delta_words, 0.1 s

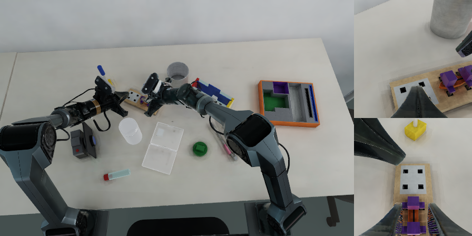R -119 788 421, -68 65 34, 45 1 89, 27. L -203 795 432, 61 50 61, 71 0 -70, 0. Camera 860, -1 92 39, 100 1 0

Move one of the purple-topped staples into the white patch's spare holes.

R left 5 tipaway 0 L right 0
